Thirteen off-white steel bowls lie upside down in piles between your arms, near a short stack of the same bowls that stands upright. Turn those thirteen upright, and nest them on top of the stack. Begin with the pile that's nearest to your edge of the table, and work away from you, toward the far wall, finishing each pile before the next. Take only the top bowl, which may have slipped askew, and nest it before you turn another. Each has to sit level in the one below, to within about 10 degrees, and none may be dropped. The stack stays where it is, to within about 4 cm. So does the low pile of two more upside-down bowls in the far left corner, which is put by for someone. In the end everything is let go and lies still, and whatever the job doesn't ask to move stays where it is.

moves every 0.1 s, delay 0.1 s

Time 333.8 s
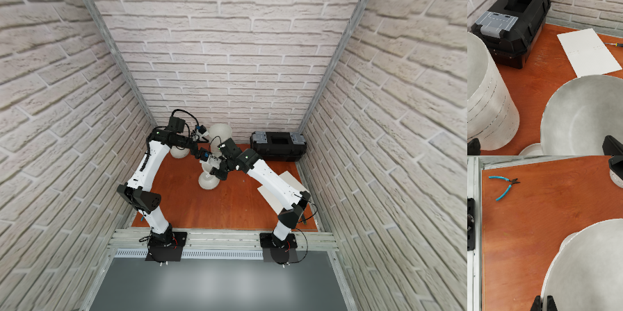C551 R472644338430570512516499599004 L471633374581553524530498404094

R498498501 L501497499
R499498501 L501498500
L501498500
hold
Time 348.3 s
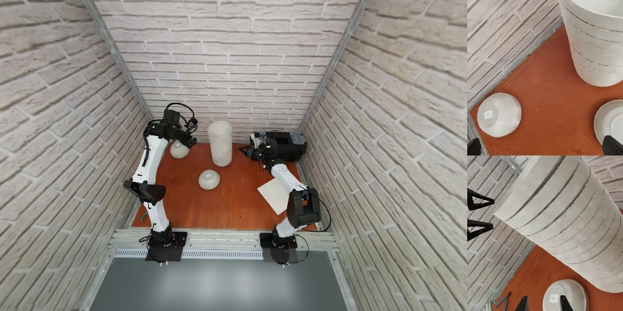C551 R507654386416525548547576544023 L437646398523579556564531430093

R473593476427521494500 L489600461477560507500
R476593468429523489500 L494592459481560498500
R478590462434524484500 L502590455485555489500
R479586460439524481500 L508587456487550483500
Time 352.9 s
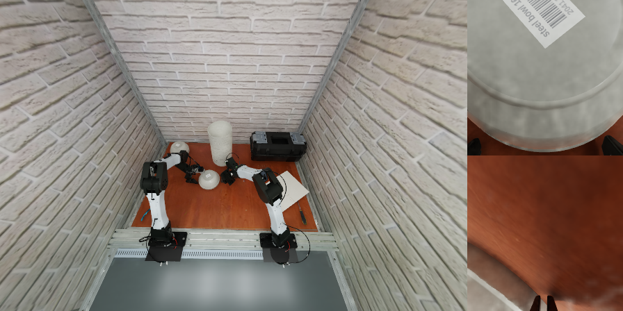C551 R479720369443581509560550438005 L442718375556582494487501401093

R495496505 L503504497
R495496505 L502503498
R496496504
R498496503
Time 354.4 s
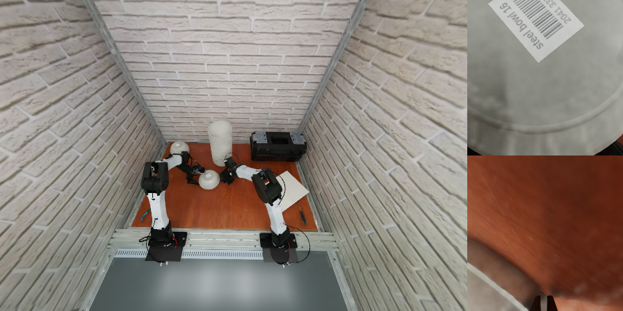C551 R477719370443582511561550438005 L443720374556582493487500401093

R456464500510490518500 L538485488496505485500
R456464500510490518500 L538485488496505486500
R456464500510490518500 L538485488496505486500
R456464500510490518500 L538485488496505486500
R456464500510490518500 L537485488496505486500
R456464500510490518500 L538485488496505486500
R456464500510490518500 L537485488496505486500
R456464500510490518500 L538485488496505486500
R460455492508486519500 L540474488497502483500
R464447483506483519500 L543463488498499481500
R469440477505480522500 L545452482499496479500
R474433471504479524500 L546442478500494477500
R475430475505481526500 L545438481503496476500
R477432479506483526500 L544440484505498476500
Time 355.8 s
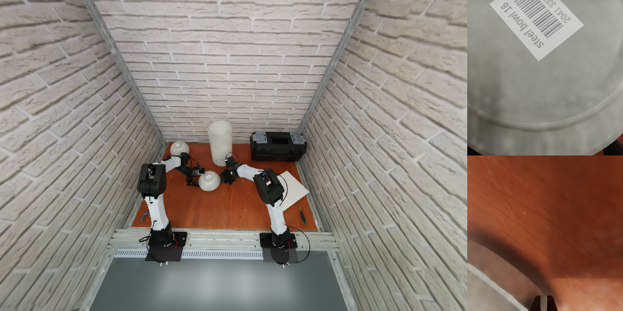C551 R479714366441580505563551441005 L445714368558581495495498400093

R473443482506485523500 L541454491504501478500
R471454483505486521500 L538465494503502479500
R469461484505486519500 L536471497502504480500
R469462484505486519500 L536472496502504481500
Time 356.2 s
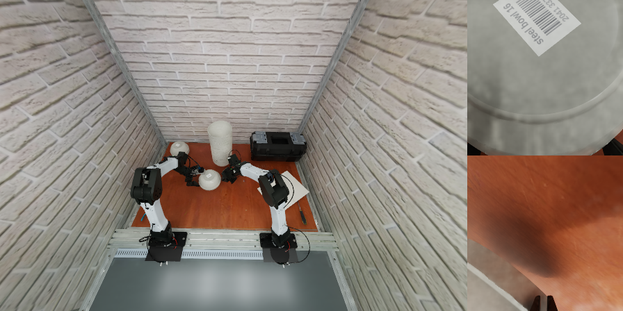C551 R481709365438578505562553442005 L447709366561579498499499400093

R468462486505487519500 L535471498503505481500
R468462486505487519500 L535471498503505481500
R468462486505487519500 L535471498503505482500
R468462486505487519500 L535471498503505482500
R474458477503485521519 L538462495503502478500
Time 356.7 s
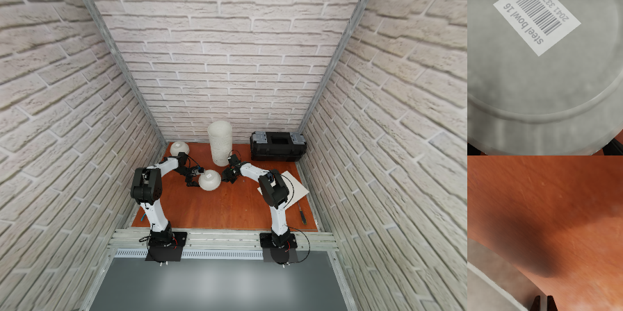C551 R481709365438578504562553443005 L447709366561579498499498400093

R480454468502482523519 L541452492503499474500
R482436465501481526511 L544437485504496469500
R482418465501481528500 L546423482506495465500
R484407465500483528500 L545413482509494462500
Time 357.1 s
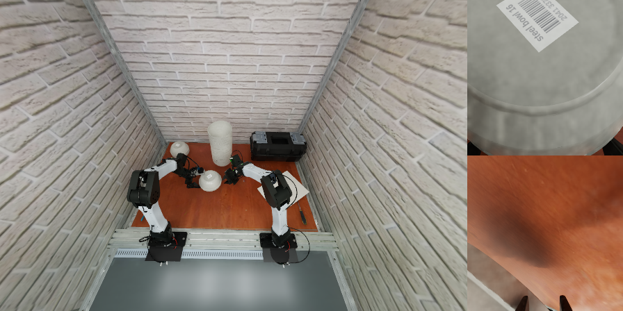C551 R484704361434575500562554443022 L449703360567574502507496400094

R487404462498485527500 L545409481510495459500
R487404463498488526500 L543409482511497460500
R487406464498490525500 L540408484513500461500
R485409467499494525500 L539406486515502463500
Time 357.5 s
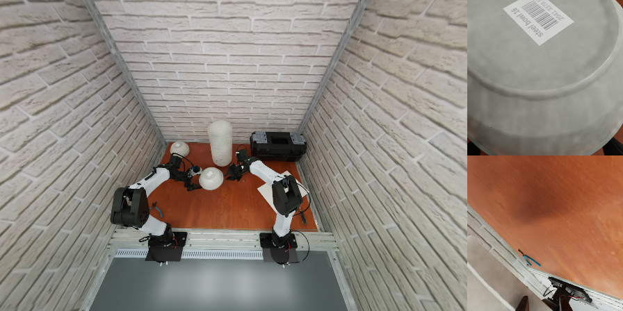C551 R488683359426567502555562443022 L454686353581557516521497402094

R484412469500496526500 L537405487517504465500
R486421474501501524500 L536403488519507466500
R487429479502504522500 L535400490521509468500
R484434481503506523500 L534396495523512470500
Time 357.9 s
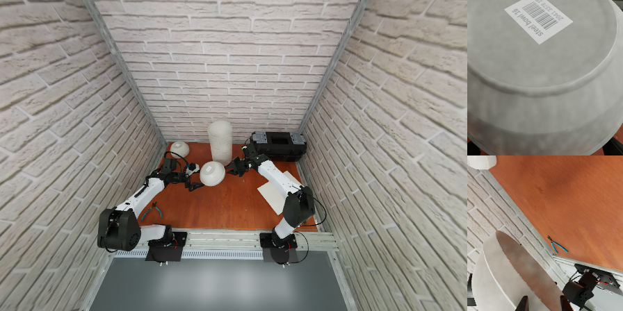C551 R490660359418554516537573443023 L460670351589538526529496405094

R483441481503508524500 L534392499526514472500
R482450487504511524500 L532392502527517473500
R482458491504513524500 L530390503529517475500
R481471498505514522500 L527391507530518477500
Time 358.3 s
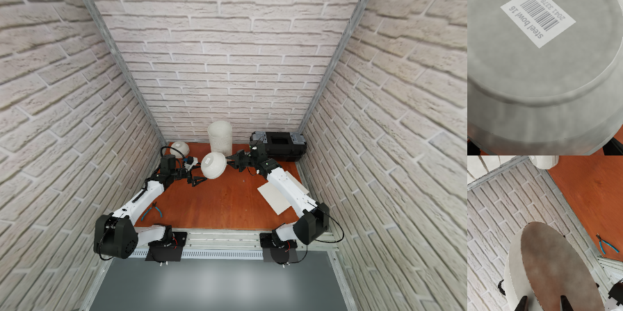C551 R490636360413529540506587451023 L466655354595519524526492404094

R482485505504515519500 L524392509531518479500
R478510515501516514500 L521396512531518482500
R474532524499517510500 L518400514531516484500
R471545527497516505500 L516406515530514486500
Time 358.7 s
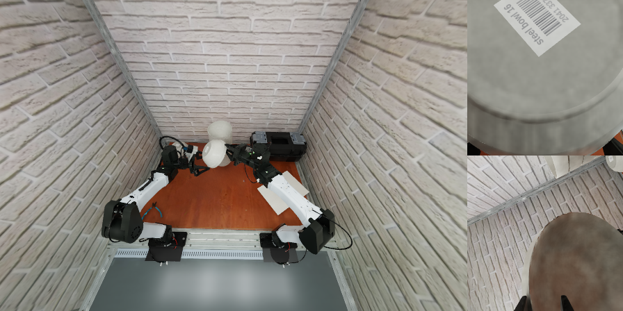C551 R490617366423494563471592473024 L471641362599503513513490401094

R468552527497514502500 L514411515529512487500
R463567521492507494500 L512419513529508488500
R458580515487500488500 L510424511529504489500
R459587507483495482500 L507429501530501491500
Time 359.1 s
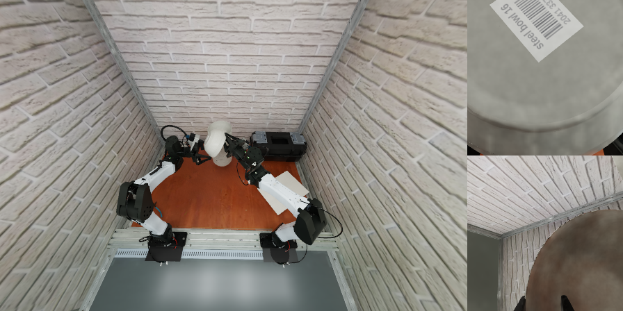C551 R489608374441470575449586495024 L474636372600497501501488401094

R461591502480491479500 L506431494530498491500
R461598499478489476500 L504433490529496492500
R461602499477489475500 L504435489529496492500
R461603500476489475500 L504436490529496492500
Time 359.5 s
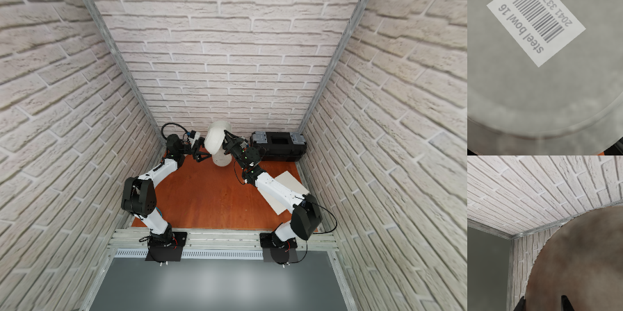C551 R488606375443465575446584498024 L475634373600496499499488401094

R461603500476489474500 L504436490529496492500
R461603500476489474500 L504436490529496492500
R461604501476488474500 L504436490530495492500
R461604501476488474500 L504437490530495492500
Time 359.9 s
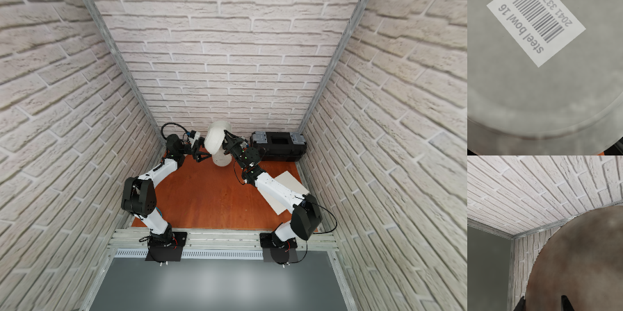C551 R488606375444465575446584498024 L475634373600496499498488401094

R463602501476488474476 L504437490530495492500
R464600501475488474476 L504437491529495492500
R462604502474488473490 L505436491529495492500
R462605503473487473493 L505437492530494491500
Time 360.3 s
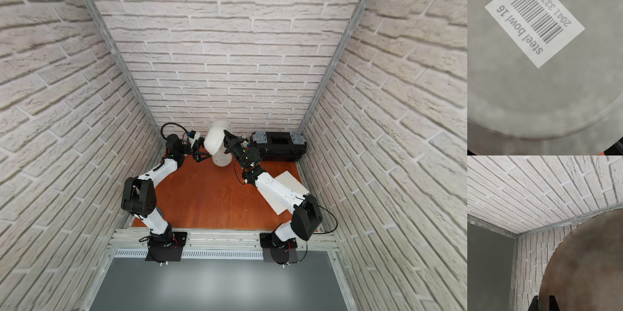C551 R489604375445463575445584501007 L474634372600496498497487401094

R473573502481491481493 L502447496526494493500
R484541502490494488493 L498457500523495494500
R495511495499496494494 L492469504518494495500
R506480488507498500494 L486481507514494496500
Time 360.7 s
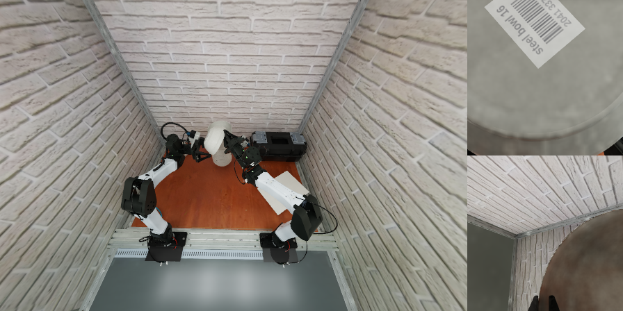C551 R489604375445463575446584502007 L474634372600496497496487401094

R507470480514493492494 L472475522511487493500
R508463473521489483494 L460470536507481491500
R503464463531485473494 L446465556501474488500
R500463452539482468494 L440461568496470486500
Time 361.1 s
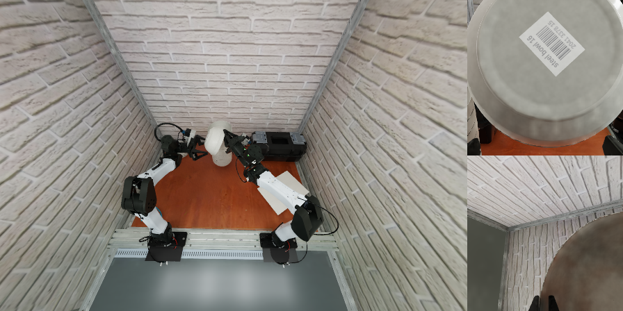C551 R489603374435467568459591504006 L465631379600493507506489401094

R495469446544481467494 L445456575496469487500
R492479444546480466494 L450454578495469489500
R490493445545480465494 L465458572495471494500
R490503447544481465494 L476468567493472499500
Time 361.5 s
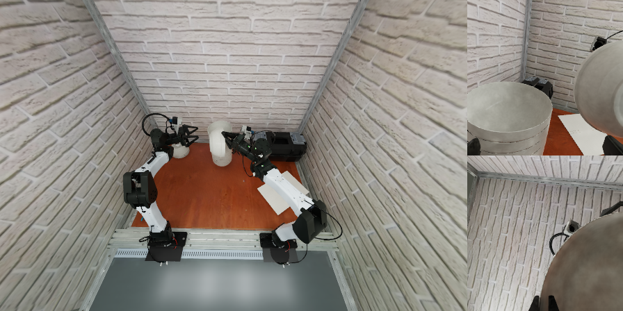C551 R485603365413477544489595529006 L451619399594486531529482406094

R492510448543481465494 L491483552493476505500
R494514450543481467494 L499494541493479510500
R497515453542482469494 L510507524492484515500
R499518457540483470494 L518515513492488519500
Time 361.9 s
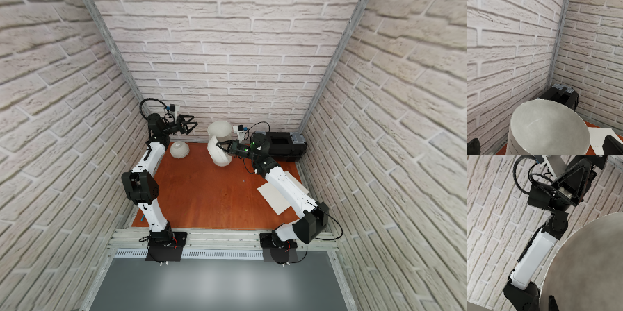C551 R481612354403501523514581556006 L451612410589494546544479413094

R499524460538482470494 L522522497493492523500
R498531462535481470494 L523526485494495526500
R499541467533480468494 L524531469494500529500
R501549470532480465494 L525531455496504532500
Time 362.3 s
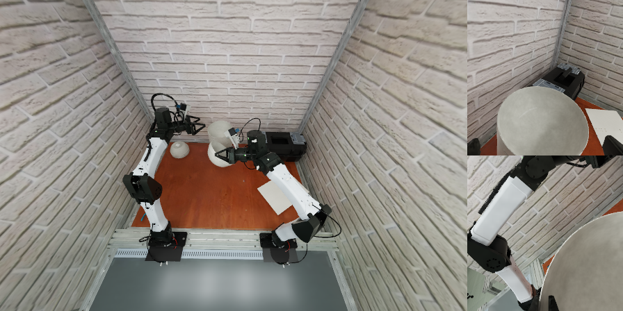C551 R479620344404526510524554580006 L461617405588516545548481414094

R505549474533480464494 L526527440499509533500
R508547476534480464494 L525525429501512533500
R510540480533481467494 L523518428504513528500
R510535484531482469494 L520507429508513524500
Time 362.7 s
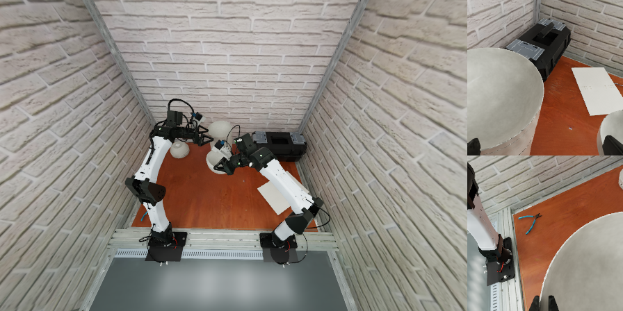C551 R478636336419558504521523595006 L474628385585543529538487408094

R507522488525485478494 L516501444509509516500
R503512492519488486494 L514505459508506510500
R502502497513492494494 L505506481506501506500
R501494500509495499494 L499501498507498504500
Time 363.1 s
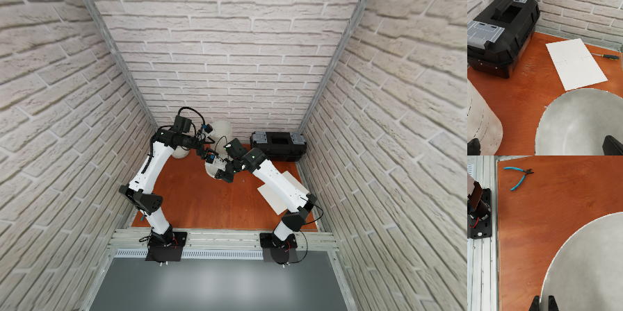C551 R479645332433574504511504599006 L482631366583553518527490404094

R500490502507497502494 L496492509509497502500
R499489501506498503494 L495488509510497501500
R498489501505498503494 L495488509510497501500
R498489500505497504494 L496488509510497501500
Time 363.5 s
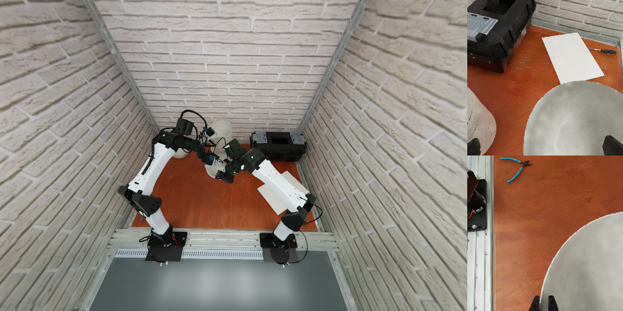C551 R480645333434575506510501599006 L482632366582554519528491404094

R498489500504498504494 L496488507509498500500
R498491500503498503494 L497488504507498500500
R498491499502499503494 L498490501505499499500
R499492499502499503494 L499493499503500499500
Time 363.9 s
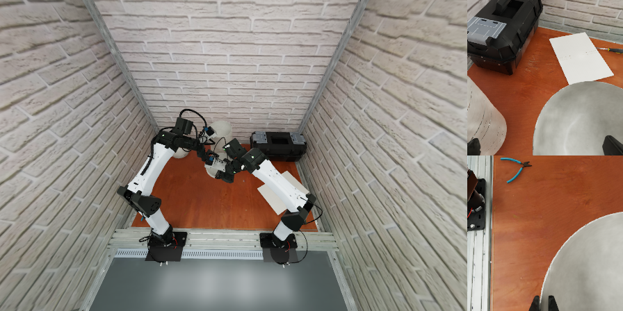C551 R480644333434574506508499600006 L481630368581553524529498404094

R499495499 L500496500
R500496499
R500497498
R501497497
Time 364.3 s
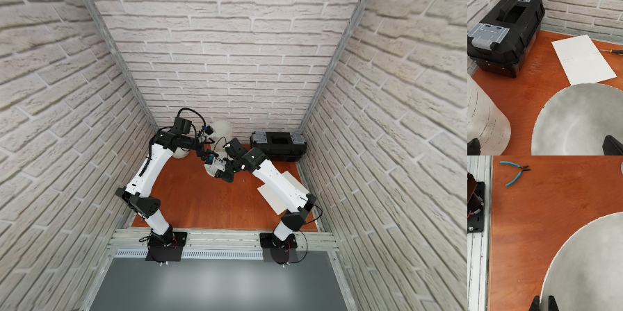C551 R479643333433574507508498600006 L481629368582552525529500404094

R501498498
R501499498 L501502500
L501502500
R500502500 L501502500
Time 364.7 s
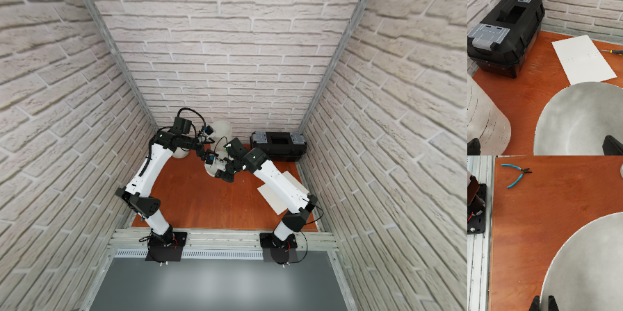C551 R480642333432573507508497600006 L481628368582552525529500404094

R500503501 L501502500
R500503501 L501502500
R500503501 L501503500
R500503501 L501503500
R500503501 L500503500
R500503500 L501503500
R500503501 L501503500
R500503500 L501500505505500499460
R500503500 L500496511511499497460
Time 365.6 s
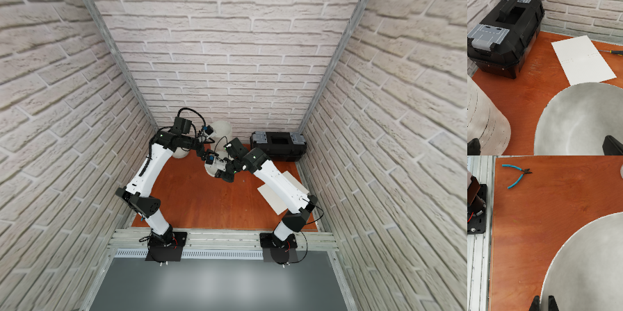C551 R480642333432573507508497600006 L481628368582552525529500404075

R500503500 L505507511510499497460
R500502501 L509513508508499498473
R499501501 L510511505507499498483
R499500501 L509509504506499499500
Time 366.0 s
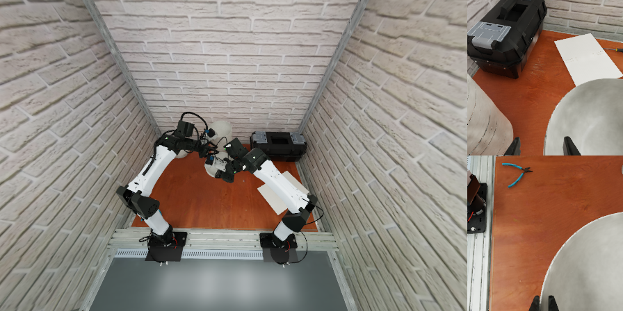C551 R480642332432573507508498600006 L483636371582551525528501404029

L507505500505499499500
L504502498504498500500
L501498498504498500500
L499497498503498500500
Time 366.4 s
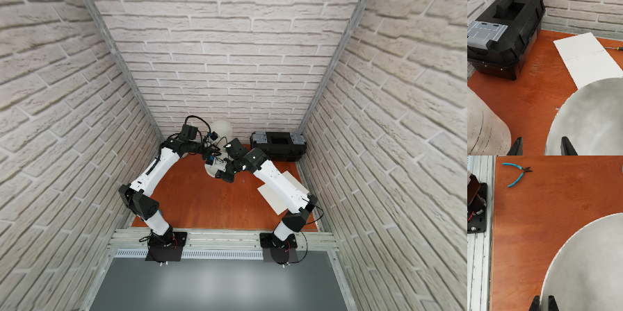C551 R480642332432573507508498600006 L486639371583550525527502404029

L498497499503497500500
L497497499503497500500
L497496498503497501500
L497496498503498501500
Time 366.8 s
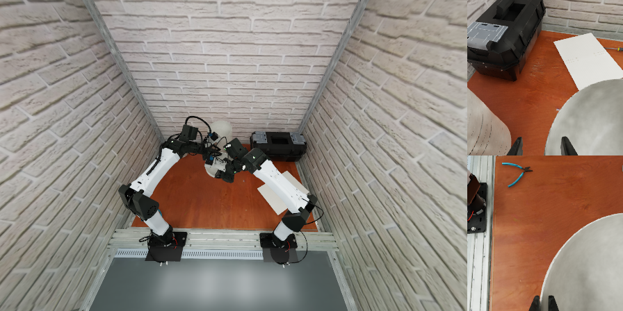C551 R480643333432573506508498600006 L486640372583550525528503404029

L498495498
L499496498
hold
hold
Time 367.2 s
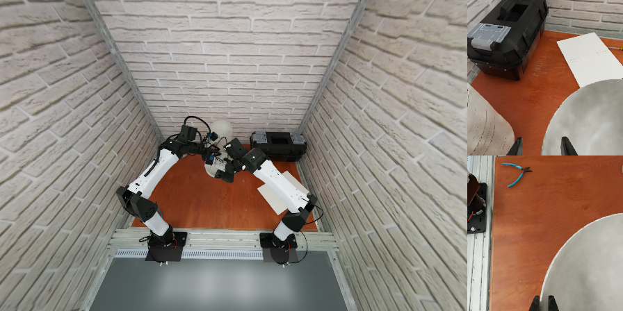C551 R480643333432573507508498600006 L485638371582549528529505404029

hold
hold
L500502500
L500504500
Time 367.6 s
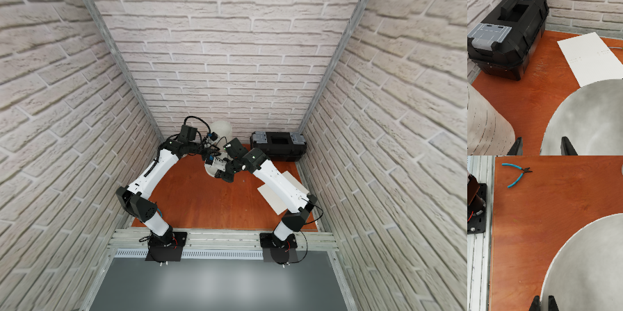C551 R479642333432573507508498600006 L485639371582550528529505405029

L500503500
hold
hold
hold
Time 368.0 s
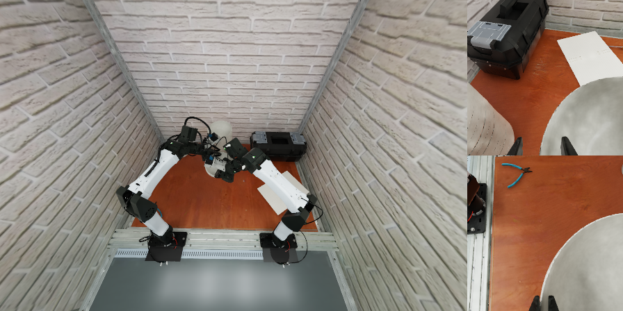C551 R479643333432573507508498600006 L485640371582550528529505405029

L500499500500500499471
L500499500500500499471
L500500500500500500490
L500500500500500500495
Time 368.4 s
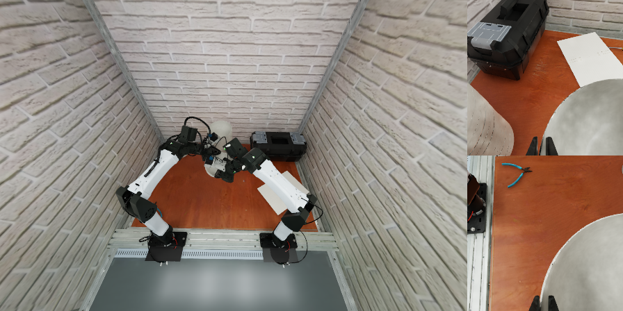C551 R479643333432573507508498600006 L485639371582549528530505405005

L500500500500500500495
L500500500500500500495
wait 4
R504498497499500499519
R507497495498500498519
R512490492496499496514 L500498500
R519489488493499493500 L501495499501501498495
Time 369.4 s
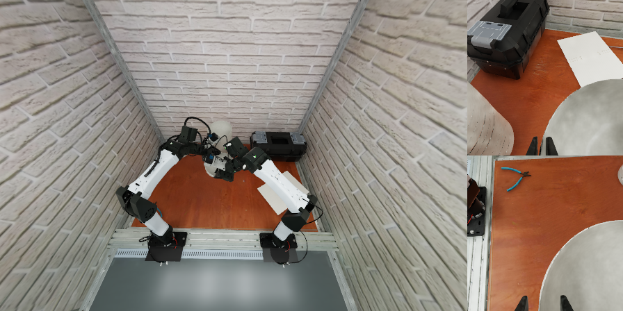C551 R479638333430571509508496600023 L485640371582550528530505405006

R520480491493499496500 L500492503501498498495
R519477494493499498500 L499490506501496498495
R515471517494506511500 L488474514503481495495
R510465536495511523500 L477457522505467492495
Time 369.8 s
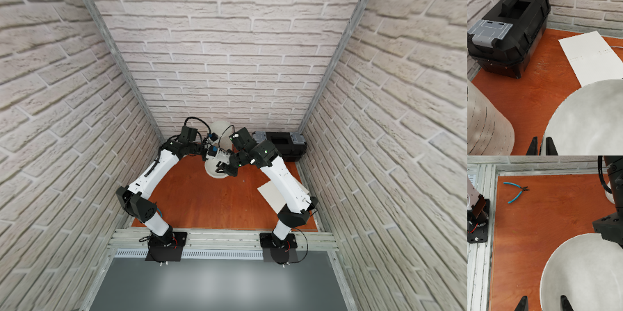C551 R483622334424564513509492599023 L484640372581550531534504406005

R513467558495515531500 L463443524508453488495
R514460571498516538500 L454434525511446485495
R522461571502513539500 L450439524511443484495
R529464567505510537500 L449446526510441483495
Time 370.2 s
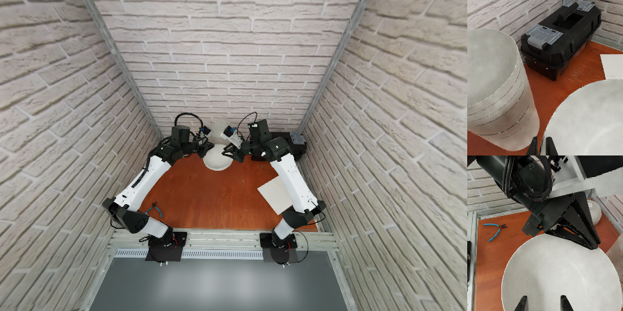C551 R491613356412538530532499595023 L473625377561541567571507430005

R538471554508506533500 L455455530508445485495
R545474544511503530500 L460459533507448486495
R551484529512501525500 L471457549506463489495
R555489519514500521500 L481459564504476492495
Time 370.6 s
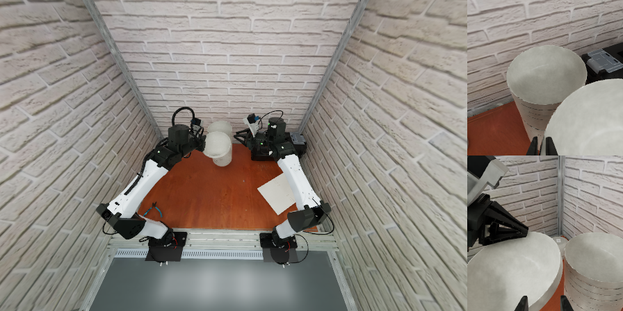C551 R507608375410508542543503590023 L464614385529532590595503469005

R555502509514499515500 L489473566502487494495
R553511503513499511500 L492489560499492497495
R541526505506501507500 L496498543499495498496
R530538509500502504500 L499496532501497497496
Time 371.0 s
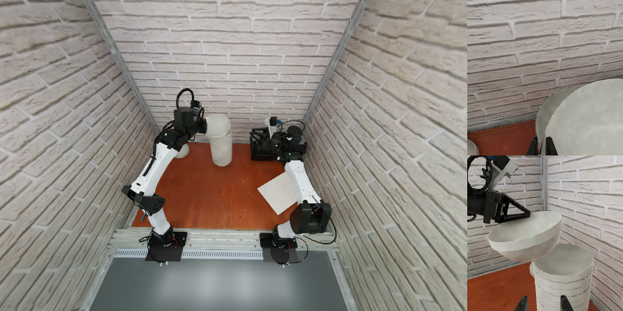C551 R526611380411491546546498589023 L462608406519530594598500480005

R516530507497501502500 L500495517502498497495
R506521505496500502500 L498492509502499497496
R503516506495500502500 L497491504502499497495
R503519507493501502500 L498490504503499497496
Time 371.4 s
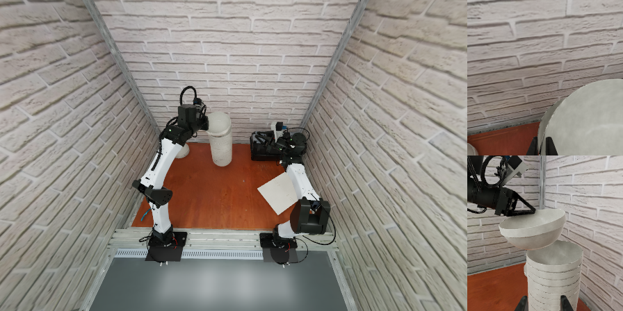C551 R529613379411488544545493589023 L462608408519531593598500480005

R503522509491501502500 L498493505503498497496
R503524509490502502500 L498494506503498497495
R502520509491501501500 L498494506502498497496
R502513507493501501500 L499494505502499497496
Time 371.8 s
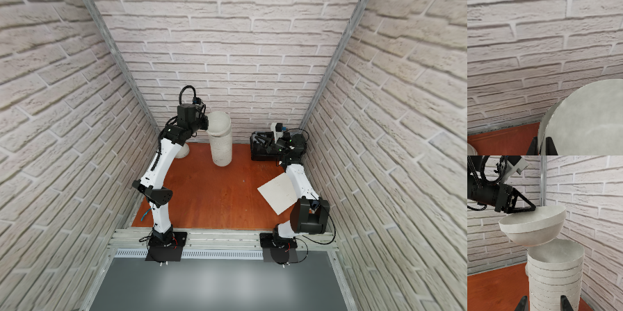C551 R529617380411489545545497589023 L462608409519530593598499480005

R502506505496501501500 L499495503502499498496
R501502502 L499498500
L500498500
hold
